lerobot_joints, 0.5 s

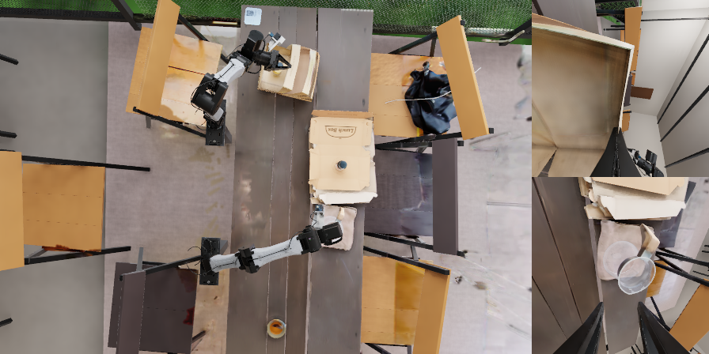R joints 21 132 142 -84 6 -71, 469 -149 197, 29 1 -96, 96 1 29, 46. L joints 60 89 44 9 67 -57, 309 529 183, 95 -19 -23, 23 -4 97, 1. Camera 228 8 1987, 0 3 -100, 100 4 0
{"right_j1.pos": 21.1, "right_j2.pos": 132.2, "right_j3.pos": 141.8, "right_j4.pos": -83.8, "right_j5.pos": 5.7, "right_j6.pos": -70.8, "right_grip.pos": 48, "left_j1.pos": 59.7, "left_j2.pos": 89.4, "left_j3.pos": 43.8, "left_j4.pos": 9.2, "left_j5.pos": 66.8, "left_j6.pos": -56.8, "left_grip.pos": 1}

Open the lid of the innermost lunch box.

{"right_j1.pos": 21.1, "right_j2.pos": 132.2, "right_j3.pos": 141.8, "right_j4.pos": -83.8, "right_j5.pos": 5.7, "right_j6.pos": -70.8, "right_grip.pos": 49, "left_j1.pos": 59.7, "left_j2.pos": 89.3, "left_j3.pos": 43.9, "left_j4.pos": 8.6, "left_j5.pos": 66.4, "left_j6.pos": -56.7, "left_grip.pos": 43}
